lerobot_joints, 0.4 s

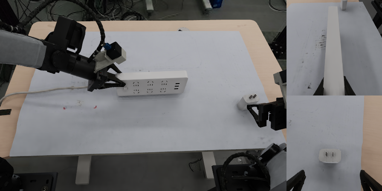R joints -52 44 18 -37 -41 -54, 189 -372 78, 73 14 -67, 20 -98 0, 93. L joints -25 99 49 -6 49 48, 281 38 86, 1 -84 -55, -100 -1 -1, 26. Camera -83 -2 566, 54 -4 -84, -4 -100 2
{"right_j1.pos": -51.9, "right_j2.pos": 44.1, "right_j3.pos": 17.6, "right_j4.pos": -37.2, "right_j5.pos": -41.5, "right_j6.pos": -53.5, "right_grip.pos": 99, "left_j1.pos": -25.3, "left_j2.pos": 99.4, "left_j3.pos": 49.3, "left_j4.pos": -5.7, "left_j5.pos": 48.6, "left_j6.pos": 48.5, "left_grip.pos": 28}

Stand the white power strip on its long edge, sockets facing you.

{"right_j1.pos": -46.1, "right_j2.pos": 43.3, "right_j3.pos": 12.9, "right_j4.pos": -28.1, "right_j5.pos": -38.1, "right_j6.pos": -45.7, "right_grip.pos": 80, "left_j1.pos": -25.2, "left_j2.pos": 100.2, "left_j3.pos": 48.8, "left_j4.pos": -4.6, "left_j5.pos": 48.9, "left_j6.pos": 48.0, "left_grip.pos": 15}
